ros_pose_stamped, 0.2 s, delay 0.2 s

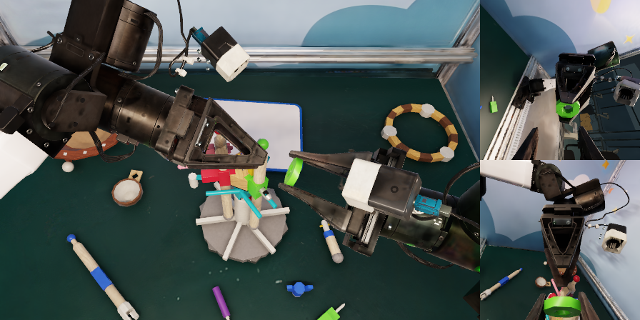R 191 -54 388, 40 92 1, 82 -36 43, 29. L 213 -5 389, -28 -93 -25, -47 -9 88, 42. Camera 4 10 703, 54 -1 -84, -1 -100 1
right_pose: {position: {x: 0.1915, y: -0.0544, z: 0.3879}, orientation: {x: -0.488, y: -0.507, z: -0.666, w: 0.247}}
right_gripper: {position: 0.0294}
left_pose: {position: {x: 0.2125, y: -0.0048, z: 0.3893}, orientation: {x: 0.738, y: -0.280, z: 0.045, w: 0.612}}
left_gripper: {position: 0.0424}

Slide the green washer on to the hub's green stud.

right_pose: {position: {x: 0.1924, y: -0.0535, z: 0.3857}, orientation: {x: -0.490, y: -0.508, z: -0.663, w: 0.248}}
right_gripper: {position: 0.0000}
left_pose: {position: {x: 0.2079, y: -0.0035, z: 0.3985}, orientation: {x: 0.728, y: -0.294, z: 0.047, w: 0.618}}
left_gripper: {position: 0.0426}
